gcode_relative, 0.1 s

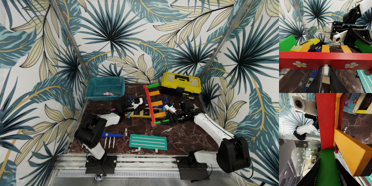R 195 -94 220, -14 96 -24, 23 -21 -95, 37. L 319 5 224, 20 -98 -1, -96 -20 -18, 17. Camera -114 68 893, 63 -1 -78, 0 -100 2

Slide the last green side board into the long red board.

T1 G91 G1 X0.0 Y0.0 Z0.0 A0.0 B-0.1 C-0.1 S0.0
T2 G91 G1 X0.0 Y0.0 Z0.0 A0.0 B0.0 C0.0 S0.0
